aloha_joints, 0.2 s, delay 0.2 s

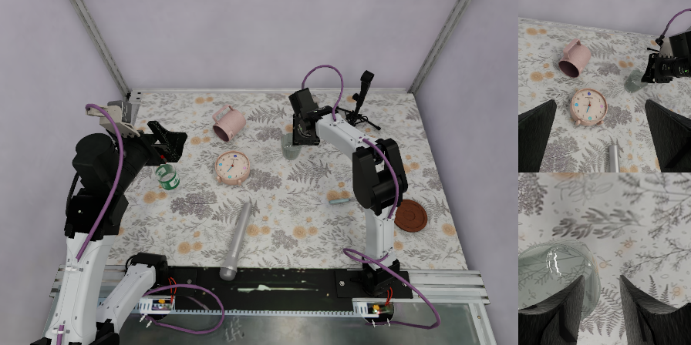R joints 24 119 94 -36 13 22, 451 -127 70, 53 -1 -85, -2 -100 0, 33. L joints -7 42 62 -29 11 -20, 257 228 362, 94 -30 -15, -23 -90 36, 85. Camera -183 -4 945, 51 3 -86, 2 -100 -2
[-0.118, 0.739, 1.088, -0.502, 0.190, -0.354, 1.00, 0.427, 2.079, 1.639, -0.626, 0.231, 0.382, 0.38]

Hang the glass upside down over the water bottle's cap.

[-0.118, 0.739, 1.088, -0.502, 0.190, -0.354, 1.00, 0.426, 2.082, 1.645, -0.618, 0.210, 0.362, 0.33]
